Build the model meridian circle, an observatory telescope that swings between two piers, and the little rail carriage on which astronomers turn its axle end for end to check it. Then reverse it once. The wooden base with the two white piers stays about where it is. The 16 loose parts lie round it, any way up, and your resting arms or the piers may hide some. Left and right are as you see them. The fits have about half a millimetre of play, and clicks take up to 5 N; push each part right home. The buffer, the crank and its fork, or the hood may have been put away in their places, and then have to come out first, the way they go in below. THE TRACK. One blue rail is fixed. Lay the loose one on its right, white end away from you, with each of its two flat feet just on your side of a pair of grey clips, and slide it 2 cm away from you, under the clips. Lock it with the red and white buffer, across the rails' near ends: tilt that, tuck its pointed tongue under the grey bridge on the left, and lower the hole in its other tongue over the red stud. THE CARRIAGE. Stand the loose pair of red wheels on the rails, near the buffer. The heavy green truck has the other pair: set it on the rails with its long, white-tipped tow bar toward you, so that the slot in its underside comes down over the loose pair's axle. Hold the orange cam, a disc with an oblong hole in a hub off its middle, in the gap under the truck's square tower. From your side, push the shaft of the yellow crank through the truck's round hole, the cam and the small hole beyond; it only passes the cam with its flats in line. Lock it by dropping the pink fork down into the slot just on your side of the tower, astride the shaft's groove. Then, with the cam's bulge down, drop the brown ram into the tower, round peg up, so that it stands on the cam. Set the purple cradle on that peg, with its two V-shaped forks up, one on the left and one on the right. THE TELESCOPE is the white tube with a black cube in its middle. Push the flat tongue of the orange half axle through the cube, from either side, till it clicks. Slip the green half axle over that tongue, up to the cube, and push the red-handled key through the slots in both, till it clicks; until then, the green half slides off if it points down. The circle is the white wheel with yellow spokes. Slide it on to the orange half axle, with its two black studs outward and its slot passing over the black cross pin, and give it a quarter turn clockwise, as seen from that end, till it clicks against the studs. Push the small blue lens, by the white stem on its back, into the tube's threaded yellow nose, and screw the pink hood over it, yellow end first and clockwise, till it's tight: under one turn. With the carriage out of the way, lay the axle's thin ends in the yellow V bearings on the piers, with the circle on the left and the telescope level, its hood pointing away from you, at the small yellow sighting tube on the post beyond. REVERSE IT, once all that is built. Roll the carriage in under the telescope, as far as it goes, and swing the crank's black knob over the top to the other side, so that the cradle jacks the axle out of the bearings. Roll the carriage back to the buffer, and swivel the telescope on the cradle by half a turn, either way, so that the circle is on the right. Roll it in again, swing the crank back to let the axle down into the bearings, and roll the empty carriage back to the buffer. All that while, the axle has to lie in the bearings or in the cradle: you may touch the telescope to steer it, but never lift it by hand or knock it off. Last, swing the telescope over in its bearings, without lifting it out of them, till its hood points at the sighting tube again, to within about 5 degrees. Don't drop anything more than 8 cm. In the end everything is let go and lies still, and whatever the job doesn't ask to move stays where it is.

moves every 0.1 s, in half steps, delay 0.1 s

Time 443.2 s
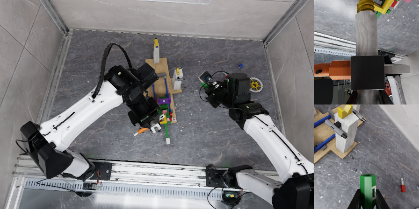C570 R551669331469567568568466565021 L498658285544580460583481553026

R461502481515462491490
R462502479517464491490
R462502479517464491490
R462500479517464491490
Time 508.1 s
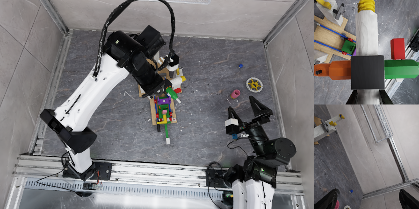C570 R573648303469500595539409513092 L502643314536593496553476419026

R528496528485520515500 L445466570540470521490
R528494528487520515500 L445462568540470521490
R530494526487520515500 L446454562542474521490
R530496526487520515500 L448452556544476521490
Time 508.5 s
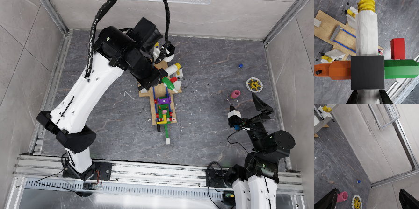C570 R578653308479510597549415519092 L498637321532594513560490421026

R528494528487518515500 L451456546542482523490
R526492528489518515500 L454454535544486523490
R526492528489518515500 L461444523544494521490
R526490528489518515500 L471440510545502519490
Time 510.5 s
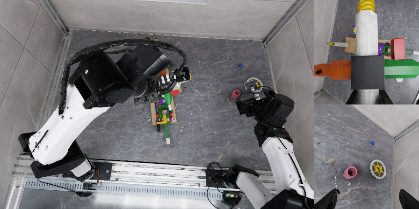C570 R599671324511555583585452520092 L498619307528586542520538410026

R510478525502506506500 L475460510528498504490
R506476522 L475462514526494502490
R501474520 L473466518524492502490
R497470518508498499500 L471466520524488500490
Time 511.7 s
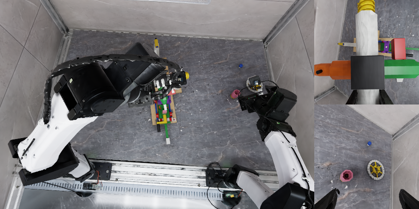C570 R601669326513556582587455517093 L495614306527581551517548414026

R496496504 L500502506
R496496504 L502504504
R496498502 L502504500
L502506500
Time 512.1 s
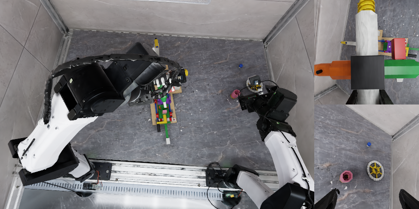C570 R601669327513555582587454517093 L495614308526580554519550416026

L502506500
L502506500
L502506500
L502504500
L502504500
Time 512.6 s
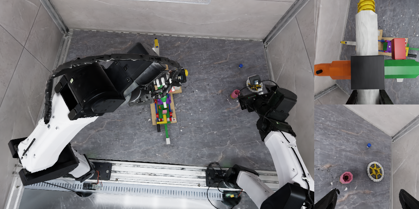C570 R601668327513555583587454517093 L495614308526580554519550416026

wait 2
R509510507492506505500 L503496488502510504490
R519520515487512511500 L504490476509518507490
R528524522481516513500 L503484464513526511490
R534522522479522516500 L497478460515528513490
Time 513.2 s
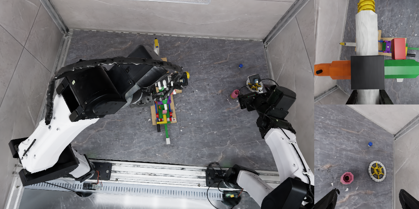C570 R602671329512558581589458517093 L496614306527581553514551415026

R537522517477524516500 L487466463519528511490
R539528513475526516500 L479460463521528511490
R541532511473526516500 L475462462523528510490
R543534507471528516500 L473466462523528512490
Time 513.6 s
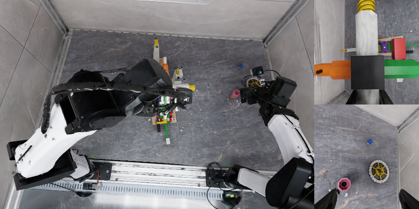C570 R605673335513566574593467513093 L498612299531579553499556417026

R546536505471528516500 L475470464523528514490
R544536503471528516500 L478468469523528512490
R544538501469528516500 L478472469523528514490
R542540499469528516500 L476474470523526514490
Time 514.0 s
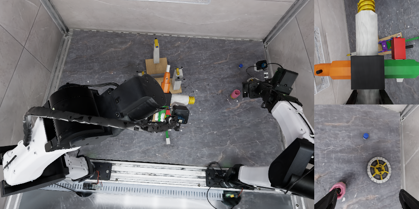C570 R610677340514574565597476507093 L497609292535576555484563424026

R542540497469528516500 L476474470523526512490
R542540493469528516500 L474474472523526512490
R540540493467528518500 L472474474523526514490
R540540493467528518500 L474474476525526514490
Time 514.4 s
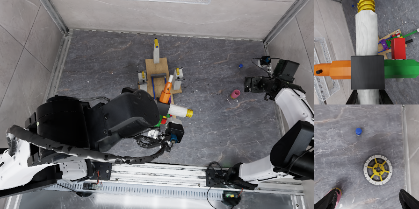C570 R615682344514582556599485498093 L495607287539573556470568433026

R537540491467526518500 L472478478525524514490
R537542487465526518500 L470482478525524516490
R533540484465524518500 L469482482525522516490
R531538484465524518500 L469482484527522516490
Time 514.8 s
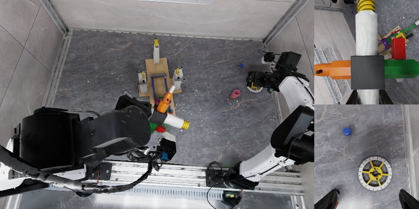C570 R620686349511588546599493488093 L493605281543570557457572445026

R527536478467522516500 L467490488527520518490
R522534474469520514500 L467494490527518520490
R518530469473516512500 L470496496527516520490
R516528467475514510500 L472500500530514522490
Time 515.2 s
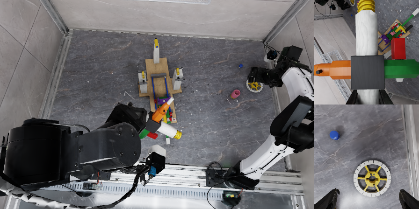C570 R624690352508592537598499480093 L490605278544568559445572459026

R514522467478510508500 L470506506530510524490
R512518467480508505500 L470508508530508524490
R508514467482506503500 L471510514530504524490
R508512469484504503500 L471512516530502524490
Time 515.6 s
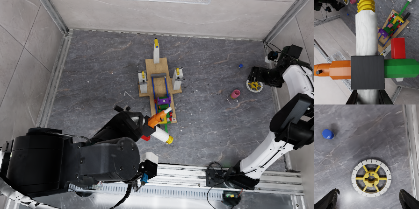C570 R625691351507594533597501476093 L487609277540566564433569471026

R508512471486504501500 L469516518532500524490
R508512473486502501500 L469518520532500526490
R508512475488502501500 L467518522532498526490
R507508481492502501500 L468514524532498526490
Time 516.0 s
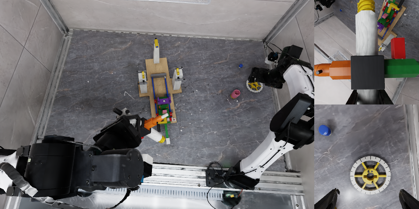C570 R625692349506595530597501475093 L484614278533564570424562480026

R503504490 L467514522532498526490
R500502496 L467514522534498526490
L465514522534498528490
L465514522534498528490
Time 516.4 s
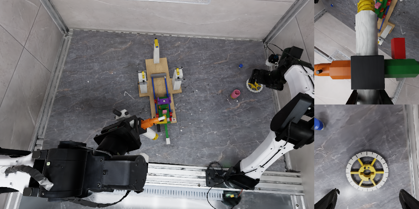C570 R626693348507596527597501474093 L481620280526559576417554487026

L463512523536498528490
L463510523536500528490
L463508521536500530490
L463506521538500529490
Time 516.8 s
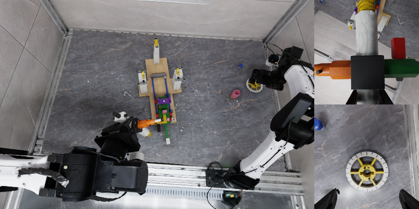C570 R626693348507596527597501474093 L478626281520553583411544493026

L463506521538500529490
L463506521538500531490
L463502519540502531490
L463498517540504531490
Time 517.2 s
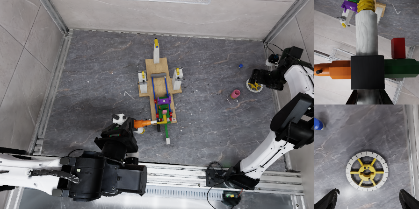C570 R626693348507596527597501474093 L475632283515545588406534499026

L463498517540504533490
L465496516540504531490
L471488514534504526490
L473486514534504526490
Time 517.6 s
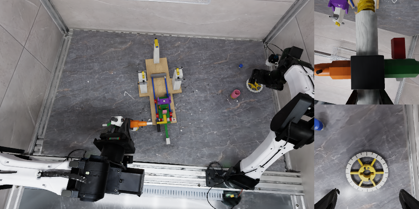C570 R626693348507596527597501474093 L471636284512536592403524504026

L475482512532504524490
L475486512532504526490
L475488510532504528490
L475488510532504528490
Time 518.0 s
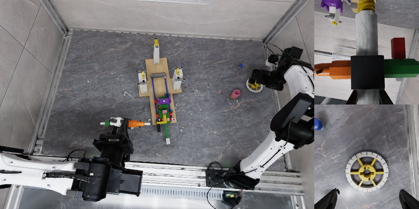C570 R626693348507596527597501474093 L470638285512530595402518507026

L477482510528504522490
L479480510528504522490
L478478508528506522490
L480478507525504520490
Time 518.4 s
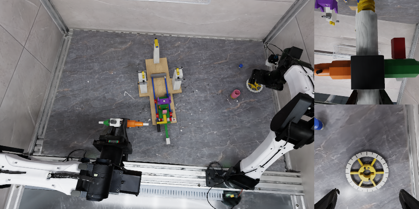C570 R626693348507596527597501474093 L468640285512525596401513508026

L482476507523504518490
L484472507521502517490
L484474507519504519490
L484474507519504519490
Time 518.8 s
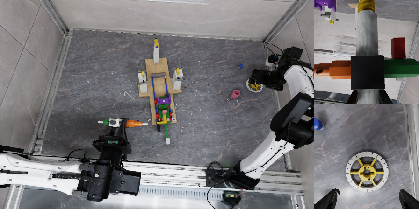C570 R626693348507596527597501474093 L468640285512523597401513509026

L486476507517504519490
L486478505515502519490
L488482505513502517490
L492488503509502513490
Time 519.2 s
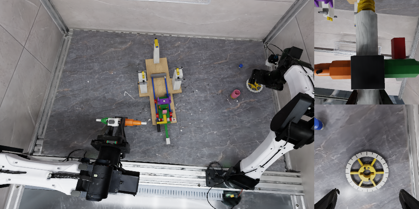C570 R626693348507596527597501474093 L467638286512518598401509510026

L496494502505500508490
hold
hold
hold
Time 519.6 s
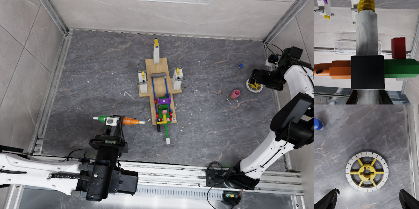C570 R626693348507596527597501474093 L466636286512516598401504511026

hold
hold
hold
hold
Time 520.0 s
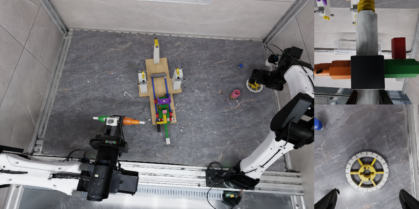C570 R626693348507596527597501474093 L466637286512515598401503511026

hold
R498516506
R499530512
R501534512
R501542514500498500500
R499550512
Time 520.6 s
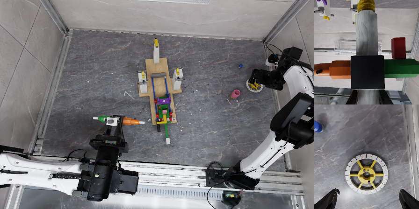C570 R626694349508595529597500474093 L466637286512515598401503511026

R497556510
R497552510
R497542508
R497538508
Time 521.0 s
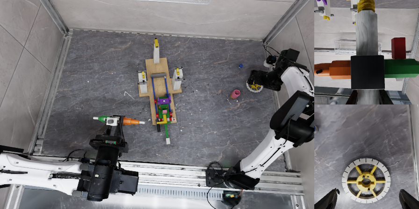C570 R627698350508595529597500474093 L466637286512515598401503511026

R496540506
R494542506
R494544504
R494540504
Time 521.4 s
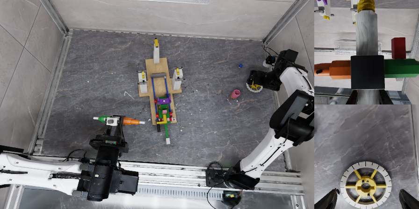C570 R627700351508595529597500474093 L466637286512515598401504511026

R494534502
R494530502
R492530501
R492530501
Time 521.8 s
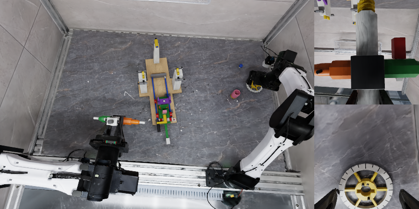C570 R627701351508595530597500474093 L466637286512516598401504511026

R492530501494498502479
R494526498496500502479
R496514498498500502488
R500500500500500500500
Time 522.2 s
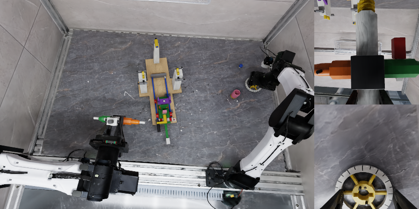C570 R627702351508595529597500475073 L466637286512516598401504511026

R500500500
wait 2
R500492500
R500482500
R494484498498498496521
R490486499497498492521
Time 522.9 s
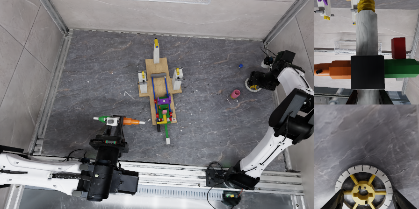C570 R627702351508595529597500475077 L466637286512516598401504511026

R490486499497498492512
R494488498497498492500
R502486496
R502488494
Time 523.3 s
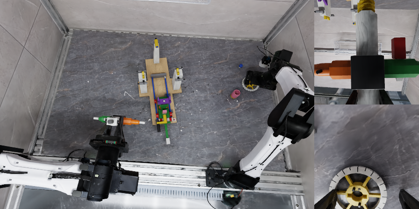C570 R625702352508595529597499476092 L466637286512516598401504511026

R502486494
R502486494
R502488494
R502488494
R502490496
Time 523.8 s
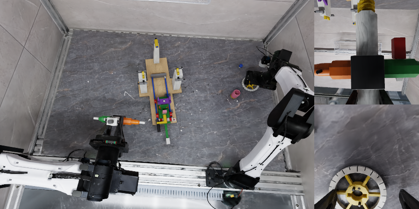C570 R625702352510596528597497476092 L466637286512516598401504511026

R502490498
R502490500
R502492502
R502494502
